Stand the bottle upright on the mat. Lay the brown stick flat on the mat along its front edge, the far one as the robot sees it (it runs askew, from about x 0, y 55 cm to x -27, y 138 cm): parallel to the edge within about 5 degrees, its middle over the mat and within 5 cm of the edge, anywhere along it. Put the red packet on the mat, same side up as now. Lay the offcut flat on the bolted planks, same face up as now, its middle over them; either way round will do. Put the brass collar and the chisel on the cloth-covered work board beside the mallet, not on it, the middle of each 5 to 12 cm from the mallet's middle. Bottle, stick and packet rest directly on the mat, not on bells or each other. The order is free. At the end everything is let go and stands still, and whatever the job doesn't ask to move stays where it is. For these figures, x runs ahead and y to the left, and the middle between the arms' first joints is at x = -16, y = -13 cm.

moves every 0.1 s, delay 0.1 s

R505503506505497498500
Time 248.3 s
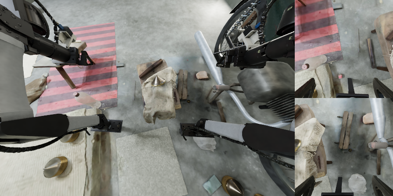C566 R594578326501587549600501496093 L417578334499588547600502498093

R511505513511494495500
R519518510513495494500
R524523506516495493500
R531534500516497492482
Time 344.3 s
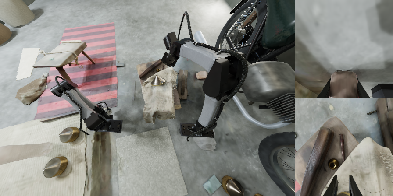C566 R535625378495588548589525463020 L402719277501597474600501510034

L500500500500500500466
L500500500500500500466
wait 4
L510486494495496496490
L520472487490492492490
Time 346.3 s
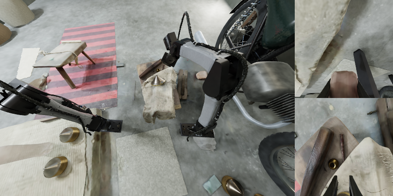C566 R535625378495588548589525463020 L382673273529593479569495573034

L489462433503480503490
L490466431502481504490
L490472429501481505490
L489475428501482505490
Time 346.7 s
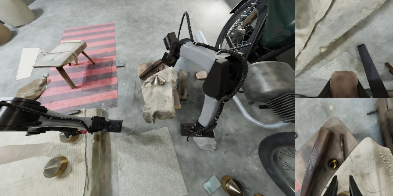C566 R535625378495588548589525463020 L379664250531595491543495590034

L488479426500482505490
L487483426500482505490
L489491427502482503490
L492496429503481501490
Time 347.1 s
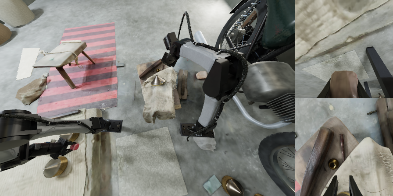C566 R535625378495588548589525463020 L375659224526596498516497599034

L491501429503480501490
L490503429502479501490
L487514431500478500490
L484524434499477498490
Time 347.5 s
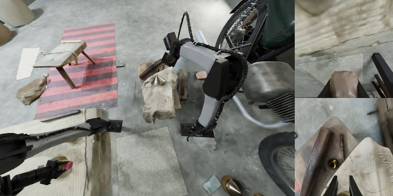C566 R535625378495588548589525463020 L372662198526597504492498600034

L480540445498482499490
L477550453497487499490
L482548469496493501490
L484544477495496502490
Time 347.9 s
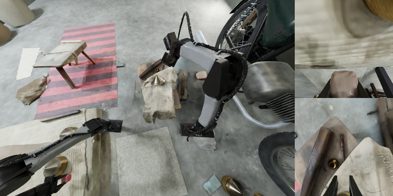C566 R535625378495588548589525463020 L366679182527596507476499597034

L490529485496498503490
L490519485495498504490
L494510489497500503490
L497506493498502501490
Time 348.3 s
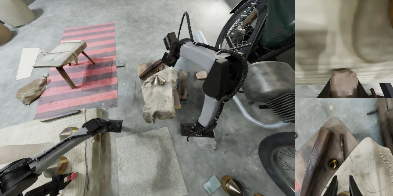C566 R535625378495588548589525463020 L365687181527596508475500597034

L498503494
L497502494
L496500493498502502490
L496500493498502502490
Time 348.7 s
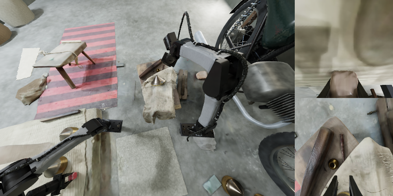C566 R535625378495588548589525463020 L366688181528596508475499597034

L496500494498502502490
L496500494
L497500494
L498499495
L498499496
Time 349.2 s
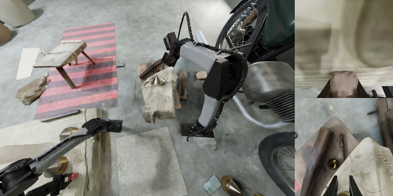C566 R535625378495588548589525463020 L365688180527596506476500597034

L498499497
L499499498
hold
hold
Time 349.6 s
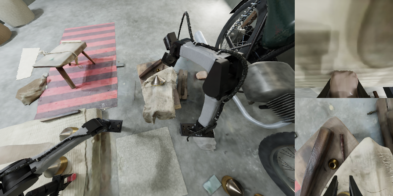C566 R535625378495588548589525463020 L365688179526596505477501597034

hold
L501500501501499500536
L500500501501500500536
L500500501501500500531
L500500502
L501501503
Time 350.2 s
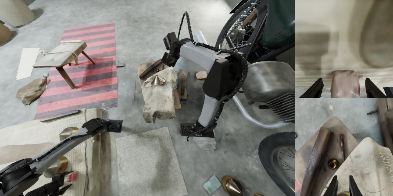C566 R535625378495588548589525463020 L365688179526596505476501597070

L501501503
L501501503
L501496502
L499490501
L497479500
L494468499
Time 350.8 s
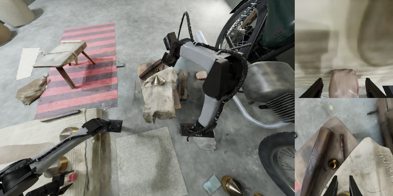C566 R535625378495588548589525463020 L365687180527596507476500597070

L496452504500499500500
L497437510501498500500
L498432514
L500435516498497501500
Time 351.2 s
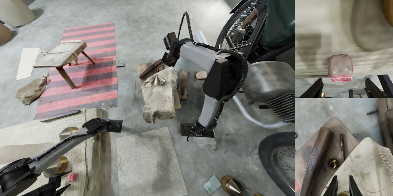C566 R535625378495588548589525463020 L366677181529595509476498597070

L499452513497499502500
L498469511498501502500
L497482507498501502500
L498487505
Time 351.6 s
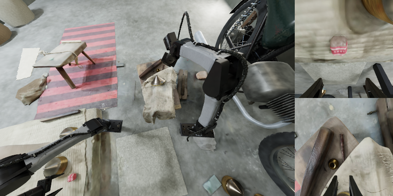C566 R535625378495588548589525463020 L366667183528596508475499597070

L497486503498500502500
L495485501497500503500
L494484500497500503500
L494484500497500503500
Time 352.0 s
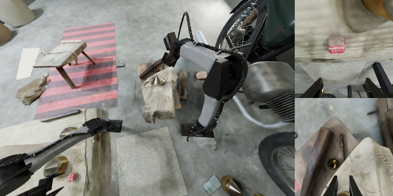C566 R535625378495588548589525463020 L367667184529595509476499597070

L495486500497500503500
L496491501
L498498501
L499503501
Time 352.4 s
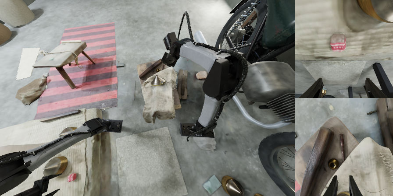C566 R535625378495588548589525463020 L366663184527596505476501597070

L500504500
L500504501
L500503500
L500503500
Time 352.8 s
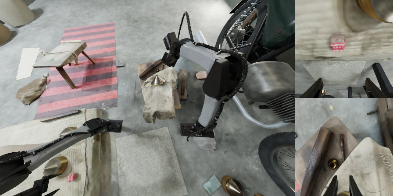C566 R535625378495588548589525463020 L366663184526596506476501597070

L500502500
L500502500
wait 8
R494504511502494502500
R487509522504489503500
R486521532504488504500
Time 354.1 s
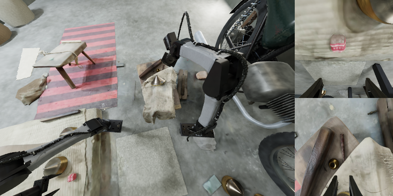C566 R534625379493587548590526466020 L365663184526596506476501597070

R487532539504489503500
R494537534503493502500
R499536528502496502500
R499526519502497502500
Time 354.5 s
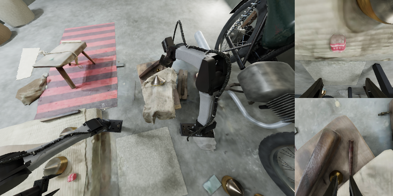C566 R531639387489588547592527472020 L365663184526596506476501597070

R498519515502498501500
R503514511501501500505
R508514507500503498505
R508510506500503498500
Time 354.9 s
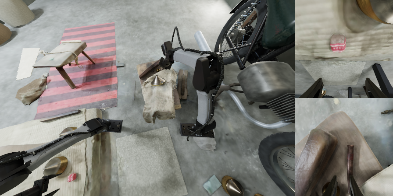C566 R531644389488588546592527472024 L365663184526596506476501597070

R508507506500503498500
R507506506
R506506505
R506504505
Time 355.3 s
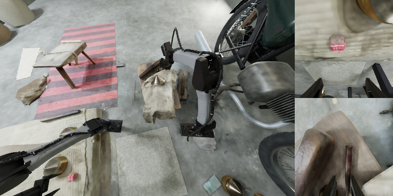C566 R532645389490588546592526472024 L365663184526596506476501597070

R506503505501502500475
R505503505500502500475
R503502504501501500491
R500501502500500500493
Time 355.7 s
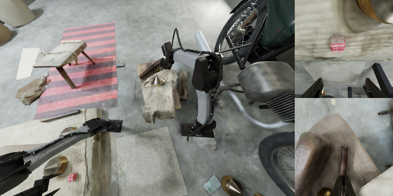C566 R533645390491588547592525470008 L365663184526596506476501597070

R500502500500500500493
R500502500500500500493
hold
hold
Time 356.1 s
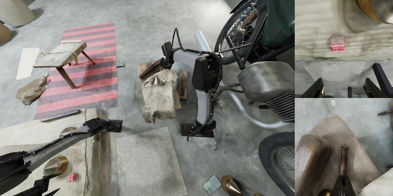C566 R533645390491588547592526470008 L365663184526596506476501597070

hold
hold
hold
hold
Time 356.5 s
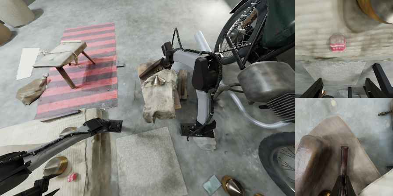C566 R533645391491588547592526470008 L365663184526596506476501597070

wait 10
R500501499
R500501499
hold
hold
hold
hold
hold
hold
hold
R500499498
R499497498
R497497497499498500493
R495496496499496500493
R493497495499495500493
R491498494499494500493
R491499494499494500493
R493501494499495500493
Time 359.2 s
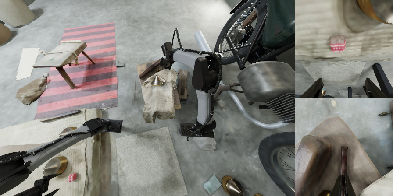C566 R533645391491588547592526471008 L365663184526596506476501597070

R494501495499496500493
R494501495499496500493
R494501495499496500493
R494500495499496500493
R494501495499496500493
R494501495499496501493
R494501495499497501493
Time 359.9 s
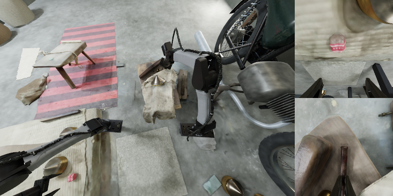C566 R533645391491588547593525472008 L365663184526596506476501597070

R495501495
R495501495
R495501495
R495501495
R495501495
R498494498499500501493
R501488500499502501493
R500483500
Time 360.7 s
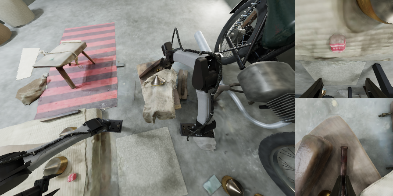C566 R533645391491588547593525472008 L365663184526596506476501597070

R500478500
R496478502501501501493
R492477504503500502493
R492483506504500502493
